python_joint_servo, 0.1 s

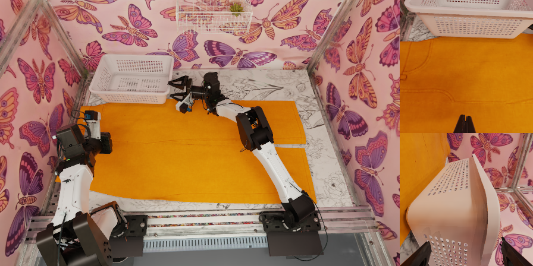R joints 27 165 129 33 -52 -89, 549 126 87, 19 98 -2, 7 1 100, 78. L joints 22 55 31 -15 22 15, 295 356 135, 78 -9 -61, -7 -100 6, 0. Camera -126 35 871, 50 -3 -87, -3 -100 1
right.servo_j([0.477, 2.885, 2.258, 0.577, -0.907, -1.555])
right.gripper.move(0.078)
left.servo_j([0.384, 0.964, 0.548, -0.260, 0.391, 0.257])
left.gripper.move(0.000)

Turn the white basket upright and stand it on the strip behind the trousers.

right.servo_j([0.477, 2.871, 2.263, 0.579, -0.907, -1.558])
